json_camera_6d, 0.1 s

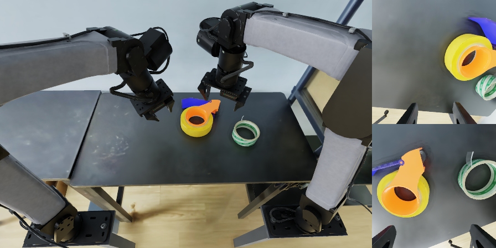R 110 -69 578, 2 54 84, 88 39 -27, 91. L -70 -33 555, 24 45 86, 82 -57 7, 42. Camera 567, 2 -60 -80
{"right": {"position": [0.110, -0.069, 0.578], "rotation": [0.470, -0.746, 0.473, 0.883, 0.385, -0.270], "gripper": 0.091}, "left": {"position": [-0.070, -0.033, 0.555], "rotation": [-0.522, -0.687, 0.505, 0.819, -0.570, 0.071], "gripper": 0.042}}

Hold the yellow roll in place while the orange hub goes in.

{"done": true}
